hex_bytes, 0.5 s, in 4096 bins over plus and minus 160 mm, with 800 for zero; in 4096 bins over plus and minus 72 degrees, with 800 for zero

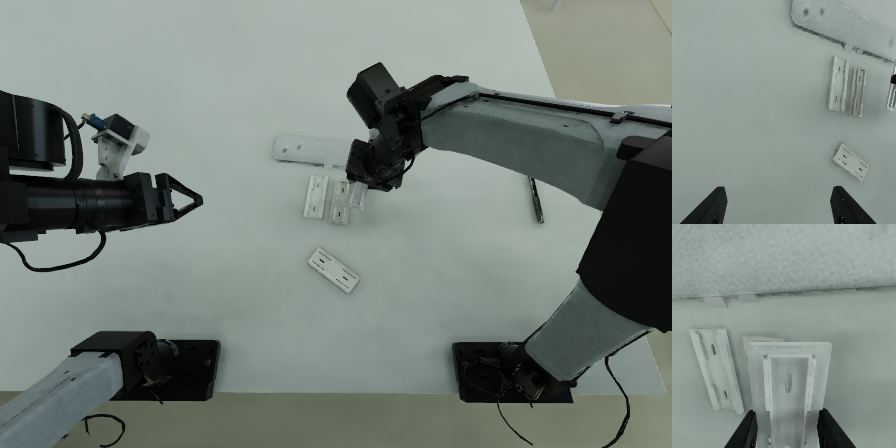R 50 496 288, -24 96 13, 94 27 -20, 40. L -249 392 187, 37 84 40, 92 -39 -2, 65. Camera 564, 0 93 36, 100 0 0

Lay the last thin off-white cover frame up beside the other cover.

81D8389EA75C7CF7BFB538038007FC8018028074D2
